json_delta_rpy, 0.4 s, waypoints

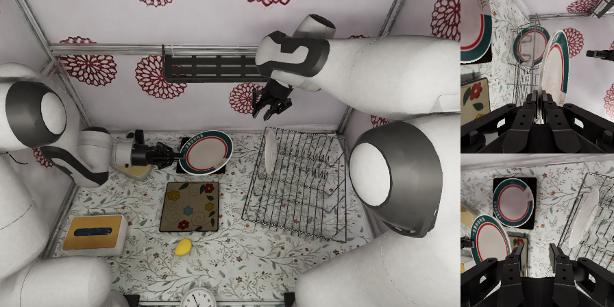R 525 -161 320, 7 34 -94, 5 -94 -34, 32. L 461 120 178, 6 -98 -17, 1 -17 99, 5. Camera -130 -54 903, 64 0 -77, -1 -100 0

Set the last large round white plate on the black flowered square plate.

{"right": {"position": {"x": -2.8, "y": -25.6, "z": -18.4}, "rotation": {"roll": -20.4, "pitch": -5.1, "yaw": -6.7}}, "left": {"position": {"x": -39.4, "y": 20.6, "z": -35.5}, "rotation": {"roll": 9.2, "pitch": 0.4, "yaw": -1.3}, "grip": 0.00}}
